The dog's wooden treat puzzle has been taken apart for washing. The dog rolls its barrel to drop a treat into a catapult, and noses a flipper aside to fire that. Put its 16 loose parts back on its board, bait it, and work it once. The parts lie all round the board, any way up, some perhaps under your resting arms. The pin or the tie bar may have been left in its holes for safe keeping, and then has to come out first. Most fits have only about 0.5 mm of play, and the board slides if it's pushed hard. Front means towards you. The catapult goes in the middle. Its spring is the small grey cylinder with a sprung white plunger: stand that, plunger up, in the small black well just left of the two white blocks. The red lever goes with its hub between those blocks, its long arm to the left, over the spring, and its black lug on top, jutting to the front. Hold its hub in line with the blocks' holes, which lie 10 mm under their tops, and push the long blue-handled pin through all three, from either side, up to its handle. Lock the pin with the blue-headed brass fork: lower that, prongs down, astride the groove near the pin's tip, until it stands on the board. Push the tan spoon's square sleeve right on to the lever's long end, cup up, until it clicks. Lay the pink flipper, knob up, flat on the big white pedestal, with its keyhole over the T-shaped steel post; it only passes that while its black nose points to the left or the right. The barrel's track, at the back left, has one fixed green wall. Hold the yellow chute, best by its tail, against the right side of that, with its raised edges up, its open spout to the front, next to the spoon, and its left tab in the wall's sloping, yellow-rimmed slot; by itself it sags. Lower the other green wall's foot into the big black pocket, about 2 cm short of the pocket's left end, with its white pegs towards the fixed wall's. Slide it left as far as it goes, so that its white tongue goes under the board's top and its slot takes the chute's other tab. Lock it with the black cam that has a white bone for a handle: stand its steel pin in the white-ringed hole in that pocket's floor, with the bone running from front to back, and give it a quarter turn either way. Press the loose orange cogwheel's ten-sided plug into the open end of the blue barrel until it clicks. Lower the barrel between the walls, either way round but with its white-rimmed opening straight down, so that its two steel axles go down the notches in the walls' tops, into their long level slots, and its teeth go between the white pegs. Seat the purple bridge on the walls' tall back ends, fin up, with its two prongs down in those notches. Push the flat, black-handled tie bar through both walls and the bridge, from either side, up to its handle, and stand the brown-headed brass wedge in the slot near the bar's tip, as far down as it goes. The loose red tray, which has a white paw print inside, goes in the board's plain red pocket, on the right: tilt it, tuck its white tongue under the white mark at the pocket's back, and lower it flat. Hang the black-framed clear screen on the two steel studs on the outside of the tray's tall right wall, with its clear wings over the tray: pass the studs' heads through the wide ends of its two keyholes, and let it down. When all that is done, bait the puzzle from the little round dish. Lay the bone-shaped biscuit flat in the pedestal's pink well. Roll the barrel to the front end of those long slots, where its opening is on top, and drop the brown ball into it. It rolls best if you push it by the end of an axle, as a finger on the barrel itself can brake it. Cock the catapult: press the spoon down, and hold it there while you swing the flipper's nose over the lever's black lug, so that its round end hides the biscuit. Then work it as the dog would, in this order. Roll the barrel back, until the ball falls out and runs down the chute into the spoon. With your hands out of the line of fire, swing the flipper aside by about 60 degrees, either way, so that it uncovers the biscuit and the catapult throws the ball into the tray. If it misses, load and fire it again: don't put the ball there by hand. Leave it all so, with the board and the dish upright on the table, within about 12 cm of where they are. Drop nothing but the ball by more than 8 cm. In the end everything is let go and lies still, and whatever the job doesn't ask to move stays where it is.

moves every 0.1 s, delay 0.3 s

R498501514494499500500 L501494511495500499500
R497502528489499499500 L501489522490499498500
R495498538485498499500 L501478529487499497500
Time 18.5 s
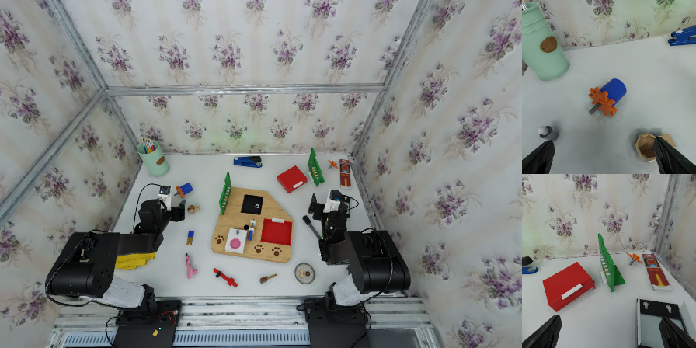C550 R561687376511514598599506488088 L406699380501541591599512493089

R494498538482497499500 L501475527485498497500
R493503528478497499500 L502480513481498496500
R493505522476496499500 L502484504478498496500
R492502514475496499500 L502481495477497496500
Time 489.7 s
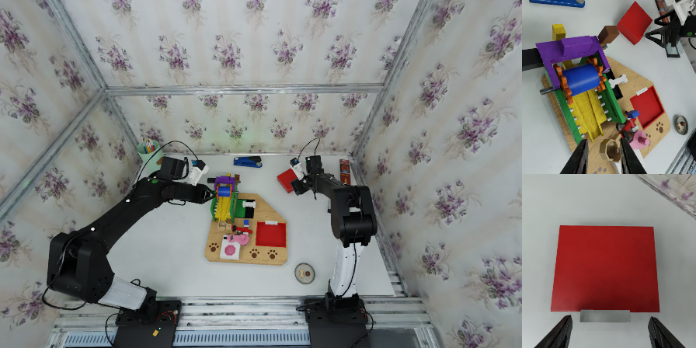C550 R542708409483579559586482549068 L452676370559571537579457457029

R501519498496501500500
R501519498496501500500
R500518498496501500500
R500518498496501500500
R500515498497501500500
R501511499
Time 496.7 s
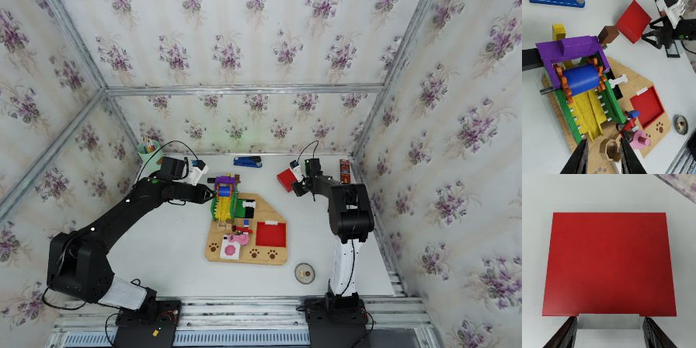C550 R542713409484580558586483548058 L452676370559571537579457457029

R500499499500500500460
R500499500500500500460
R500499500500500500460
R500499500500500500460
R500499500500500500460
hold
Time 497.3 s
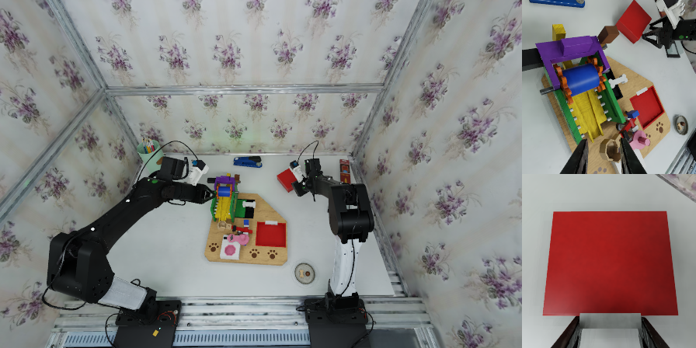C550 R542714409483580558586483548049 L452676370559571537579457457029

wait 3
R500495499 L513493484493507494493
R500491499 L526484469485514488493
R500485499 L538470452477520481495
R500479498 L545463440471523476500
R500473497 L543458432465524474500
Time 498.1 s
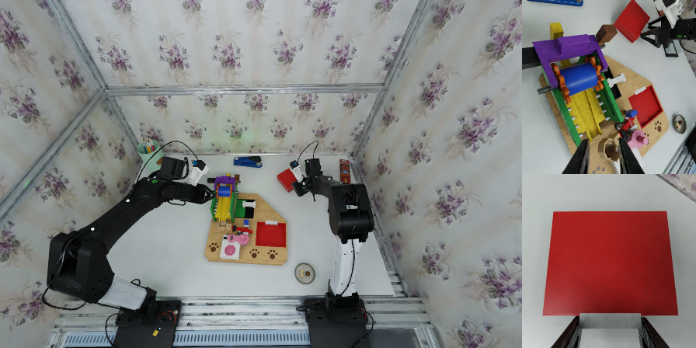C550 R542714409483580558586483548049 L454674367563570533576453455023

R500468498 L538453428460524473500
R500463499 L530448434460520474500
R499459502504500500490 L524446439461518475500
R499457504505500501490 L517450448465514478500
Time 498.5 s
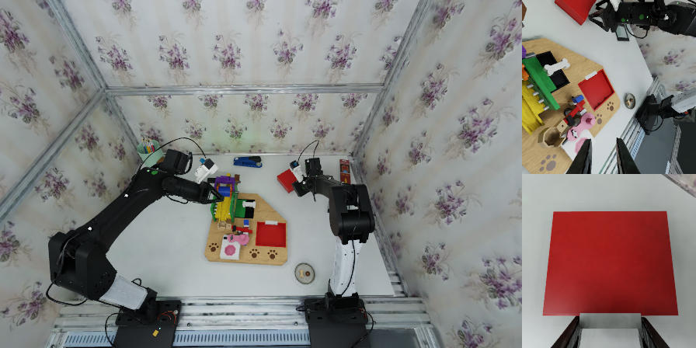C550 R542712407484582555586484549049 L467660352582557501552427455022

R499455506507500501490 L513453458468511480500
R499461507507500501490 L508468472476507486500
R499467507507500501490 L505481483482504491500
R499472508506500501490 L503492491487503496500
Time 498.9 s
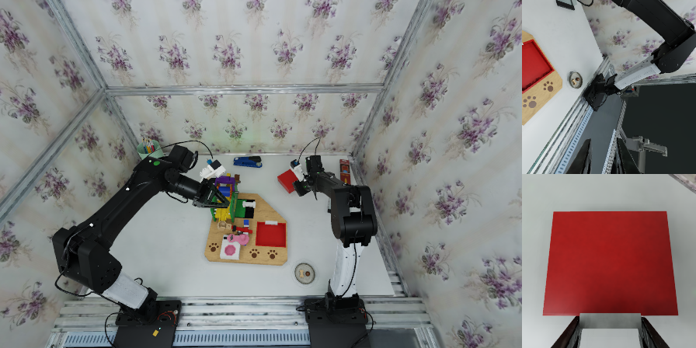C550 R542708405484583553586485549049 L473644338590535474528408472022

R499473509506500501490 L502497495490502498500
R499473510507500501490 L502498496492502498500
R498472511507500501490 L501499496494501498500
R498473511508500501490 L501499496495501498500
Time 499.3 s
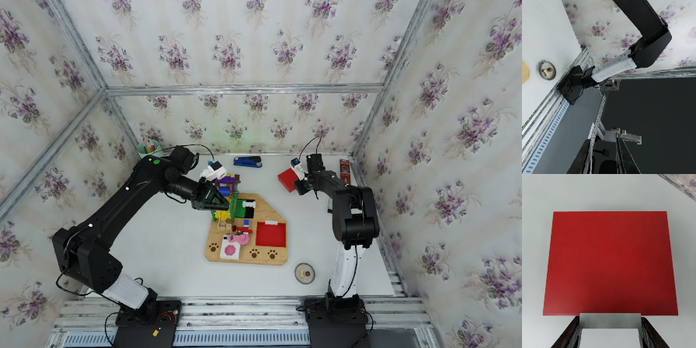C550 R542707404484583553586485549049 L474640335591527469522404482022

R498472511508500501490 L501499497495501498500
R498473511508500501490 L501499497495501498500
R498473511508500501490 L501499496495501498500
R498473511508500501490 L501499497496501499500
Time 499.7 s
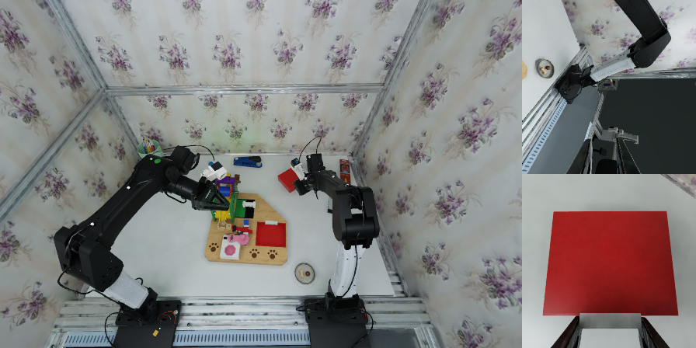C550 R543707404484584553586486549049 L474640335591526469521404483022

R498473511508500501490 L501500497496501499500
R498473511508500501490 L501499497496501499500
R498474511507500501490 L501500497496501499500
R498479510506500501490 L501499497496501499500
R499488506504500500490 L501499497496501499500
R499498502 L501500497496501499500
L501500497496501499500
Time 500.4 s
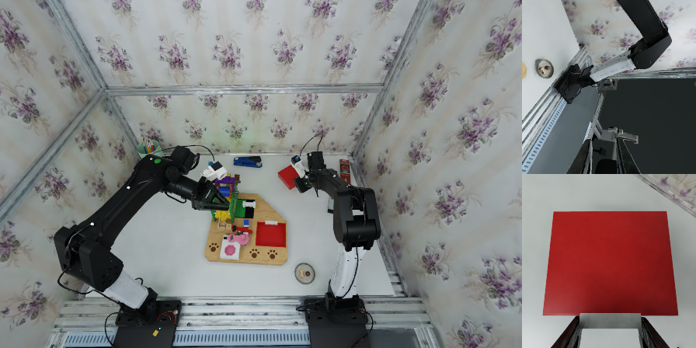C550 R542700407484580557586483548049 L474640335591526469521404483022

L501499497496501499500
L501499497496501499500
L501499497496501499500
L501499497496501499500
L501499497496501499500
L501500497496501499500
L501500497496501499500
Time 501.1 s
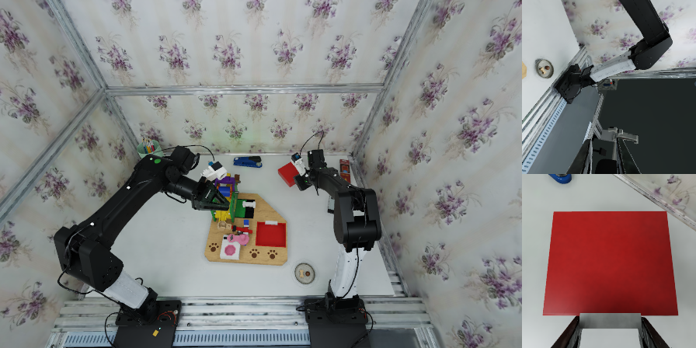C550 R542700407483580558586483548049 L474640334591526469521404483022

R501502499 L501501499497501499500
R501502499
R501502499
R500502499
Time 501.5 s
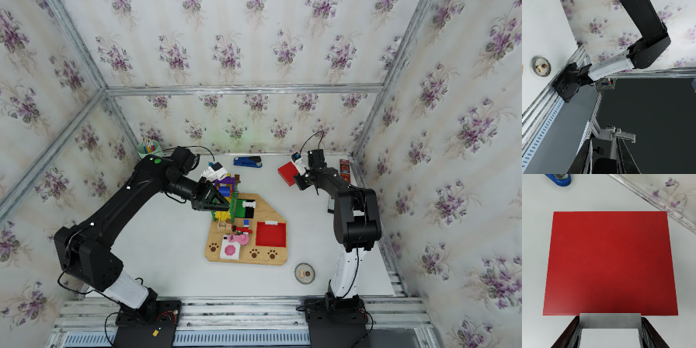C550 R542699408483579559586482548049 L474639334591524467521403485022

R501502499
R501502499
R501502499
R500502499
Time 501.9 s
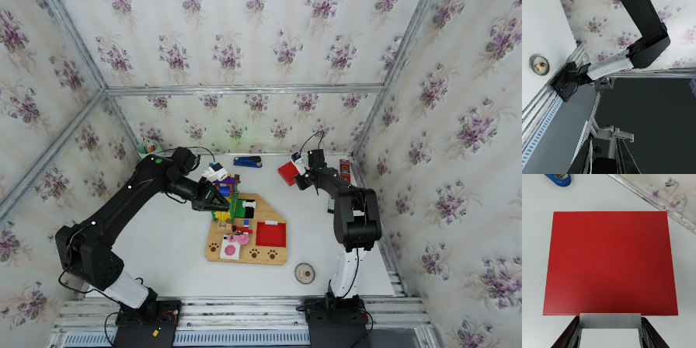C550 R542699408483579559586482548049 L474640334591524467520403486022

R500502499
R501502499
R499479495502498501490
R497456490504495502490
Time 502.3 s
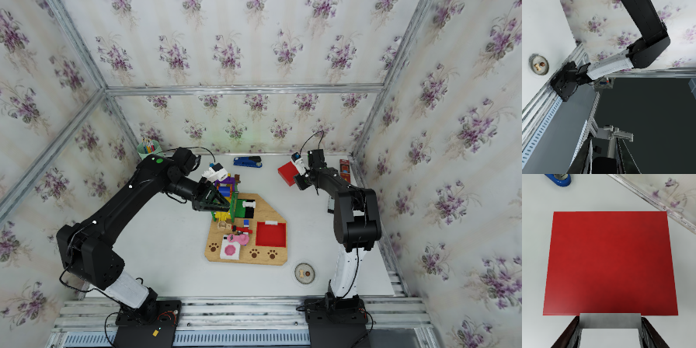C550 R542699408483579559586482548049 L474640334591524467520403487022

R491430483509490504490
R486413479514486505490
R481409475518482505490
R477414471520479504490
R472423465522476503490
R469430461524474502490
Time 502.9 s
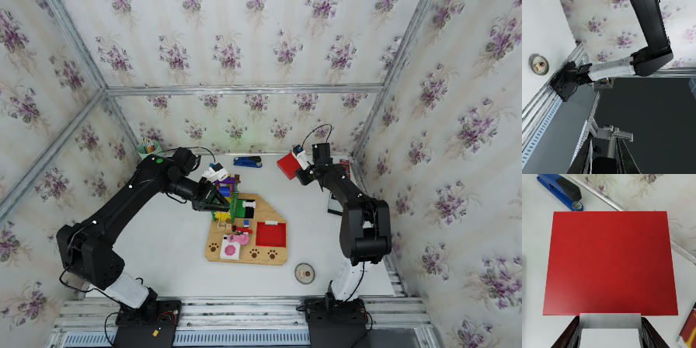C550 R540675403476569568582478552049 L474640334591524467520403487022

R465437456527471500490
R462436456532469499490
R460438453537468498490
R458440450540467497490
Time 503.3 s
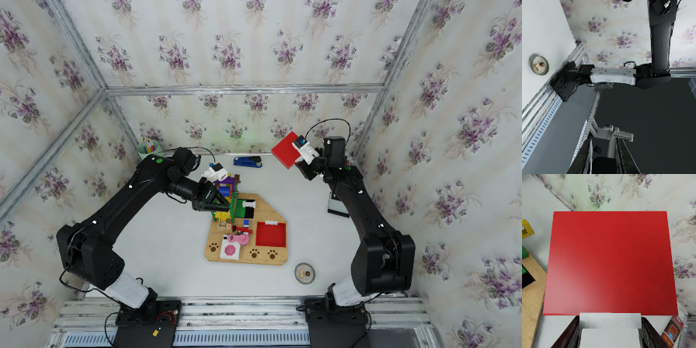C550 R533650391459550577571465561049 L474640334591524467520403486022

R460447448542468495490
R462451447544469494490
R465461446545471494490
R468468445546472493490
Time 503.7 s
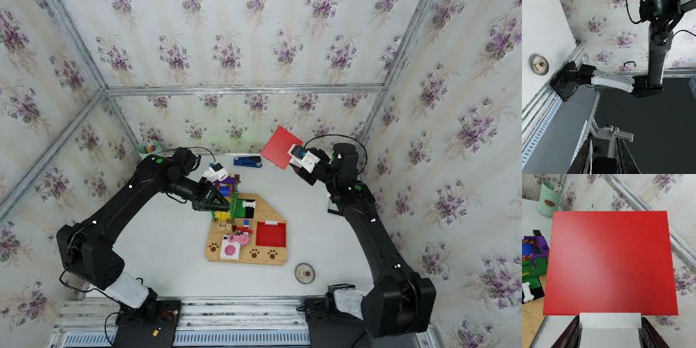C550 R523632376438523575552440561049 L474640334591524467520403486022

R471479445546474493490
R473485445547476493490
R476495448545478494490
R479502452542481494490
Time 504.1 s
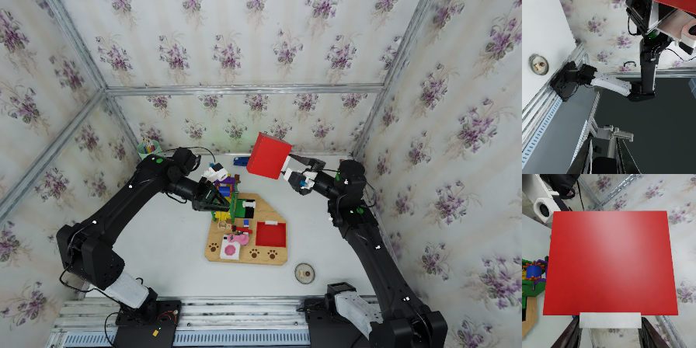C550 R514623359420498560534416542049 L474640334591523467520403486022

R484509459538485496490
R486515465534487497490
R489518474528490498490
R491518481522493499490
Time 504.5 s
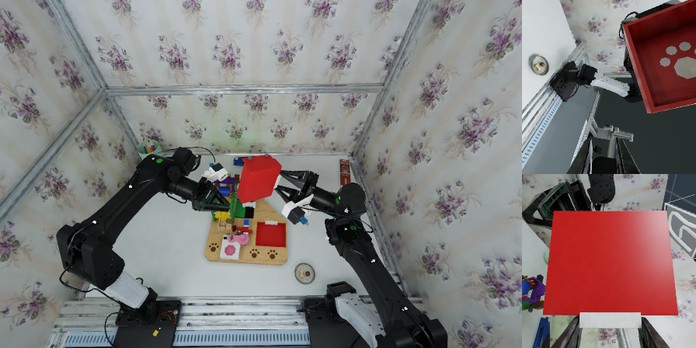C550 R507625344409484538522403512049 L474640334591523467520403486022

R494512491514496499490
R497507497508498500490
R498503502504500500490
R498506505
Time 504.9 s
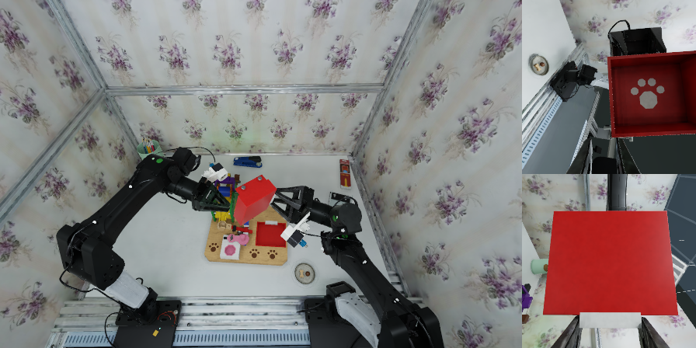C550 R504631336406478524520403490049 L474640334591523467520403486022

R498509507497501499490
R498510508495501499490
R498510508495501499490
R498510509494501499490
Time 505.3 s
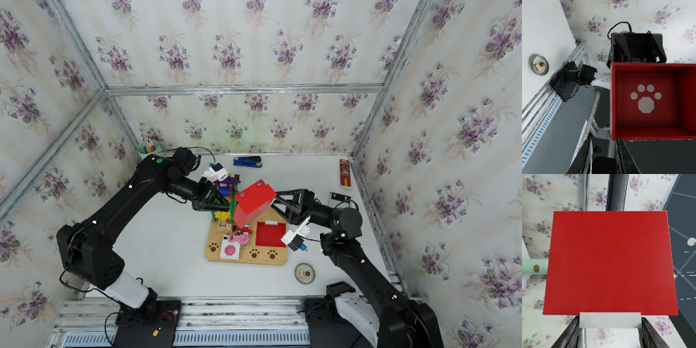C550 R504629334406475522521404483049 L474640334591523467520403486022

R498510509494501499490
R498510509494501499490
R498510509494501499490
R498510509494501499490
R498510508495501500490
R498509508495501500490
R499509508495501500490
R499507507495502500490
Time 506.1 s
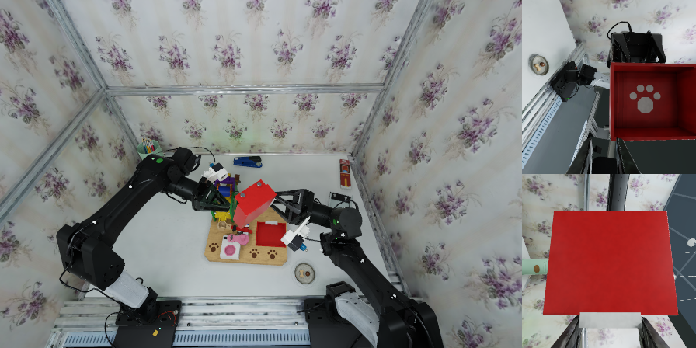C550 R504629334405476521521404483049 L474640334591523467520403486022

R499506506496502500490
R499506506496502500490
R499506507496502500490
R499506507495502500490
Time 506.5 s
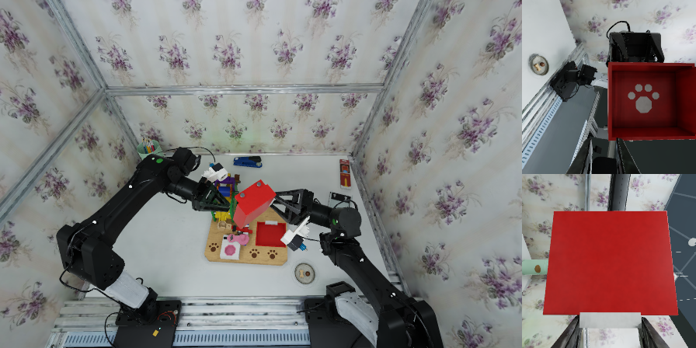C550 R504630335405476521521404484049 L474640334591523467520403487022

R499506507495502500490
R499507507495502500490
R499506507495502500490
R500506507495502500490
R500506507495502500490
R500506507495502500490
R500506507495502500490
R500506507495502500490 L508500496502500500500
R500506506496502500490 L517501493503499500500
R500505506497502500490 L521502491504499500500
R500503505 L519499493506498500500
R500502504 L516497500507496500500
R500501504 L510500504505496500500
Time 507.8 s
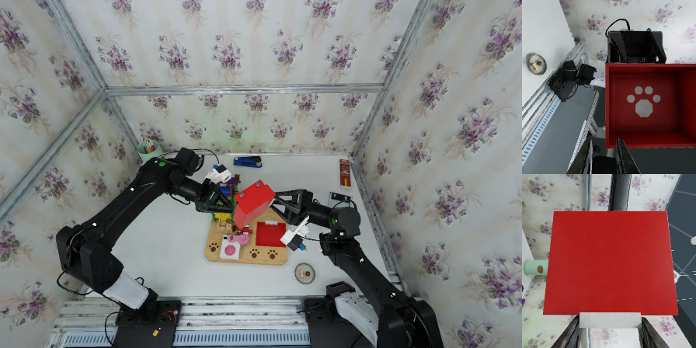C550 R504631335405477522520403486049 L478641330590523464520403487022

R500501503 L508503503504496501500
R500501503 L507503503504496501500
R500501503 L508503500504497501500
R500501503 L508502499504497500500
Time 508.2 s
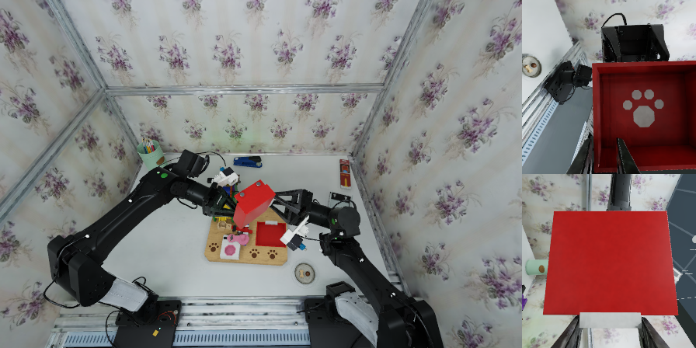C550 R504631335405477523520403487049 L483640330591523466519403485022

R500501503 L508502500504497500500
R500501503 L505502501504497500500
R500501503 L503501502505497500500
R500501503 L501500502505497500500
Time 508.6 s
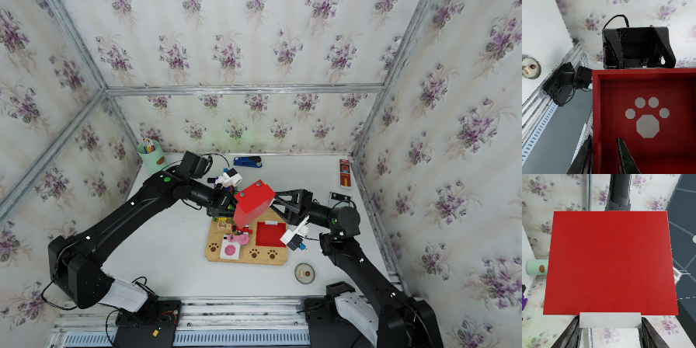C550 R504632335405477523520403487049 L485641329591524466520403486022

R500501503 L500501501504498500500
R500501502 L499501500504498500500
R499501502 L499501500504498500500
R499501502 L499501500504498500500
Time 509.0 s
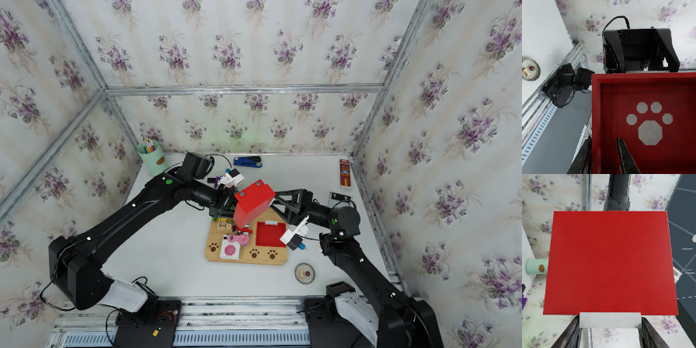C550 R504631336406477523520403487049 L487641329591524466520403485022

L499501501504498500500
L498501501504498500500
L498501501504498500500
L498501501504498500500
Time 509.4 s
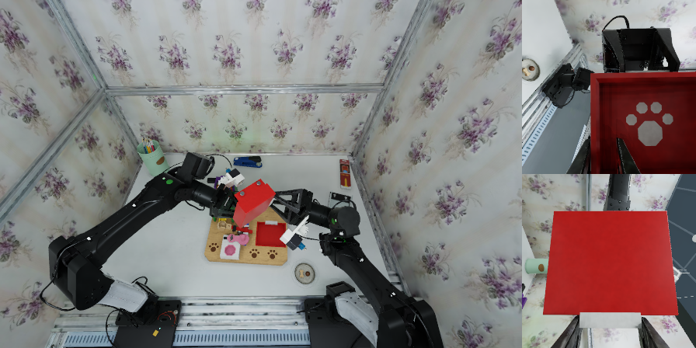C550 R504631336406477524520403486049 L487641329591524466520403485022

L498501500504498500500
L498501500504498499500
L498500500504498499500
L499499500504499499500
L499499501503499500500
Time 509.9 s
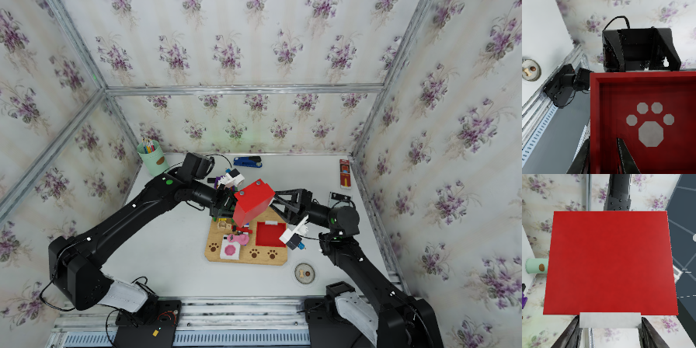C550 R504632336406477524520403487049 L487641329591525467521403485022

L499499501503499500500
L498501502502499500500
L498503504501500500500
L498504505500500499500
L498506506499501499500
L498505505
L498504505
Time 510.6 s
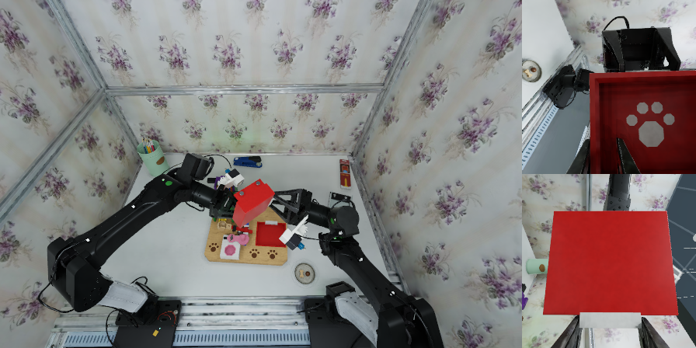C550 R504632336406477524520403487049 L487642329591525467520403484022

L497501503
L497500503
L498500503
L498500503
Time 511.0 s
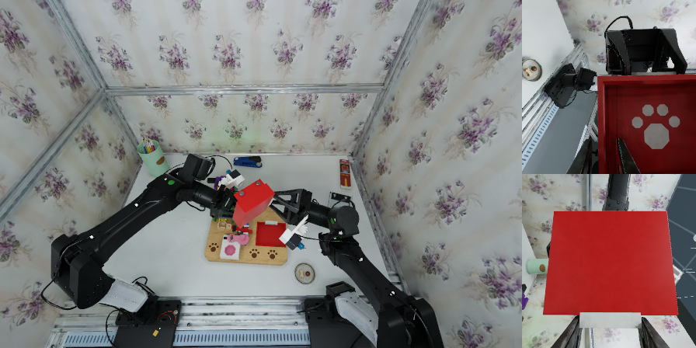C550 R504632336406477524520403487049 L487643329591524466520403485022

L498500503
L498500503
L498500503
L498500503
L499500502
hold
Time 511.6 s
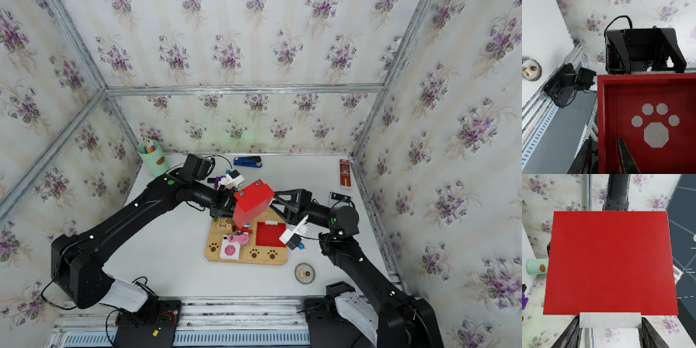C550 R504632336406477524520403487049 L486643330591524466520403485022

hold
hold
L500501501499500500478
L500501501499500500478
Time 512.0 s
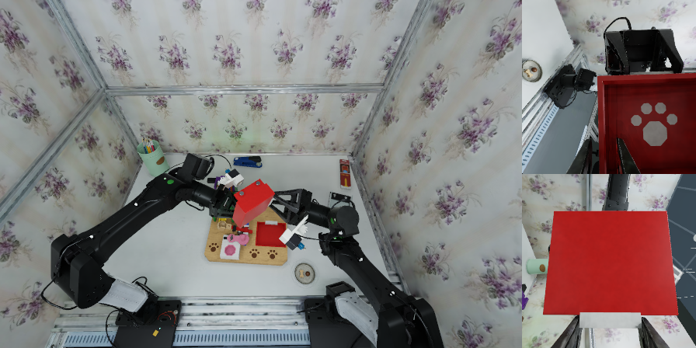C550 R504632336406477524520403487049 L486643330591523466519403485022

L500500501500500500493
hold
hold
hold
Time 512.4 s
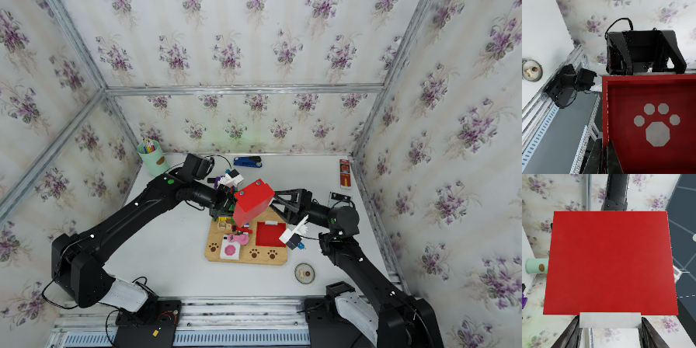C550 R504632336406477524520403487049 L486643330591524466520403486004

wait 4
R501500501500500500514
R502499502500501500512
R510502499500501500511
R519504497 L500498499
R526514504495501498500 L500497499
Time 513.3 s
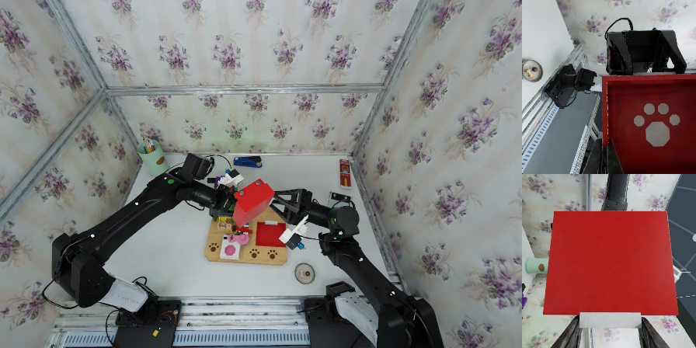C550 R504632336406477524520403487060 L486643330591524466520403486004

R526524509489500496500 L500497499
R523541527477500493500 L500497499
R520557542466501492500 L500497499
R521572546458501492500 L510517506500496511497
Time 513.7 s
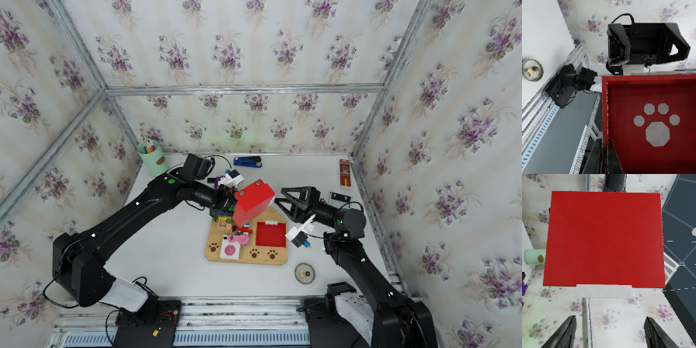C550 R512633340408477531520403487060 L486644330591524466520403486004

R523578544455501493500 L520536512500492522497
R526584532453499496500 L526558518501487534497
R526588522451498499500 L525575519501484543497
R525587505451497504500 L516581521504481547497
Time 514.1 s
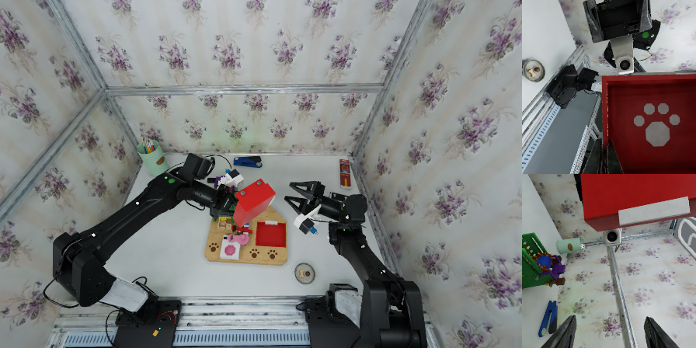C550 R520650355409496542514403520060 L488646332590529468526404485004

R523582493451497508500 L508580522508480549497
R520573480452497513500 L499575522513481549497
R517565472452497518500 L492571522517481549497
R513552466455498522500 L485563523521482548497
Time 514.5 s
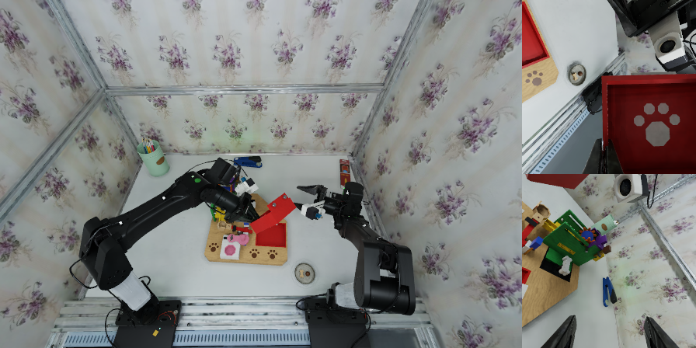C550 R531676365412517544517424562060 L498667335574564478563423488004

R509540463458500525500 L480557524525483548497
R504525465465501525500 L478545523527486543497
R501514469470502524500 L477536523528488540497
R499505475476503522500 L477528521526490533497
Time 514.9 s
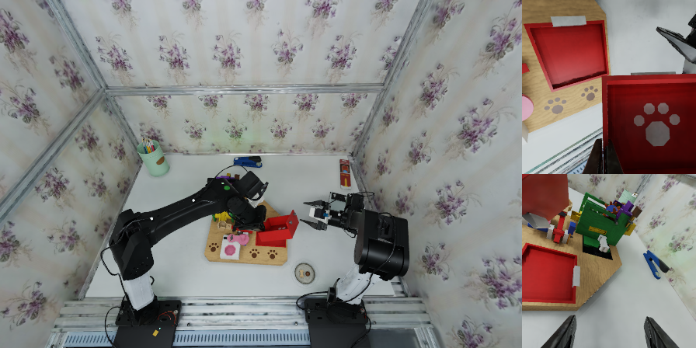C550 R539698360411525538527462589060 L499687338540592498591461486004

R499500480480504521500 L479524520524491527497
R497494485486504517500 L481524517518492519497
R497491491491503514500 L484526514513494512497
R496488494495503512500 L486520511509495508497
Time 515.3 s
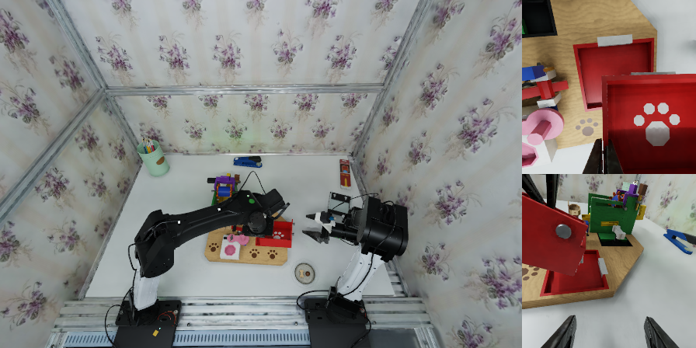C550 R541706353408521534532489594060 L497698341510598520599493485004

R497489495495503511500 L488516508507496507497
R497490496496503511500 L491509507506496505497
R497490496495503511500 L491506507506496505497
R497490496495503511500 L490507505505496505497
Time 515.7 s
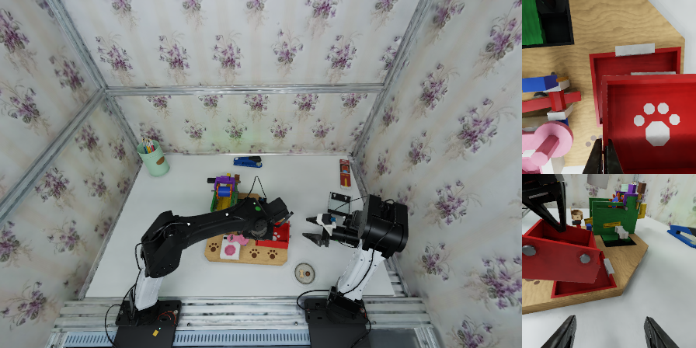C550 R541706352408520534533494594060 L495703343503596526599500487004

R497491495495503510500 L489507505505496506497
R497491495495503510500 L489507504505497506497
R497491495495503510500 L489507504505497506497
R497491495495503510500 L489507504504497506497
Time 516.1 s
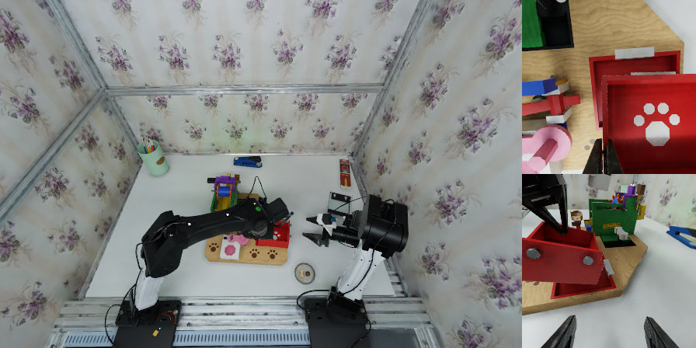C550 R541706352408519534533494594060 L496703344503596528599500488004

R497491495495503510500 L490507504504497506497
R497491495495503510500 L489507504504497506497
R497491495496503510500 L489507504504497506497
R497491495496503510500 L490507504504497506497
R497492496496502509500 L490507503504497506497
R497493496496502508500 L490507504504497506497
R498493496496502508500 L489507504504497506497
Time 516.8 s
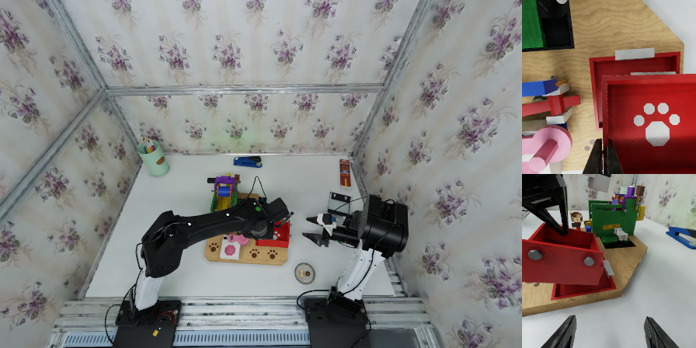C550 R540705352408518534534495594060 L496703344503596528599500488004

R498493497496502508500 L489507504504497506497
R498493497496502508500 L490507504504497506497
R498494498496502507500 L490507504504497506497
R498494498497502507500 L489506504504497506497
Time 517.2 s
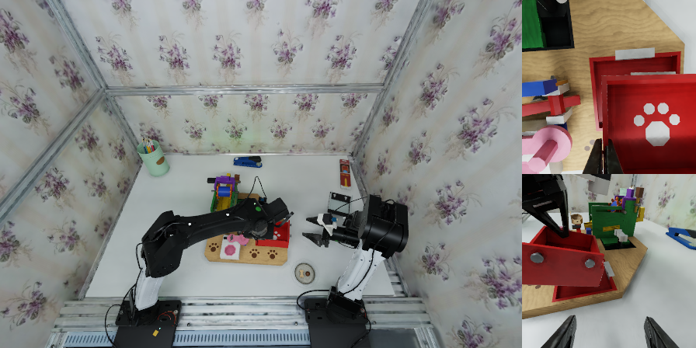C550 R540705351408517534534496594060 L496703344503596528599500488004

R498494498497502507500 L490506504504497506497
R498494498498502507500 L490506504504497505497
R498494498498502507500 L490506504504497505497
R498494498498502507500 L490506504504497505497
R498494498498502507500 L490506503504497506497
R498494498497502507500 L490506503504497505497
R498496497497501506500 L490506503504497505497
R499497497497501504500 L491506502503498505497
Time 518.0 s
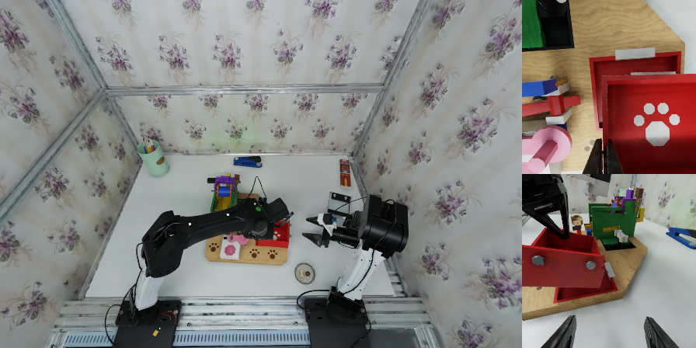C550 R540704351408516535535497594060 L496703344503596528599500488004

R499498498497501503500 L492505502503498505497
R500497499 L492505502503498504497
R499497499 L492504502503498504497
R499497499 L492507504503498504497
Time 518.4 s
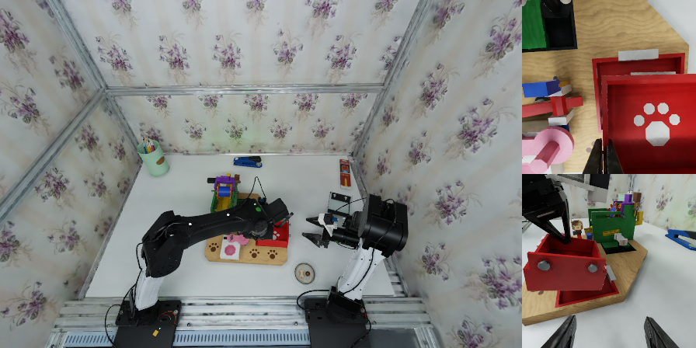C550 R540704351407514535535499594060 L495703344502596528599501489004

R500497499 L492510505503497504497
R500496500 L492510505503497505497
R500496500 L493511506503497505497
R500496500 L492513506503497505497
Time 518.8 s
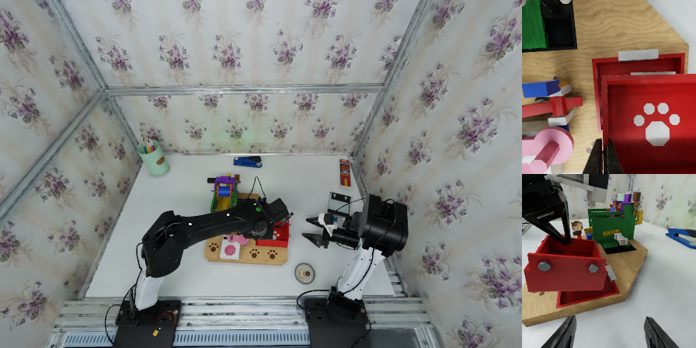C550 R540704351407514535536501593060 L495703344502596529599501489004

R500496500 L493510506503497504497
R500496500 L493507506503498503497
R500496500 L492505505503498504497
R500496500 L492506504503498504497
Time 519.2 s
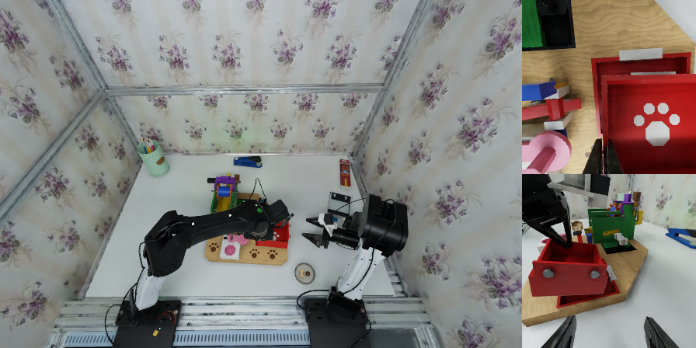C550 R540704351407514535536501593060 L496706344501596528599502489004

R500496500 L491505504503498504497
R500496500 L491505504503498504497
R500497500 L491506504503498504497
R500497500 L491505504503498505497
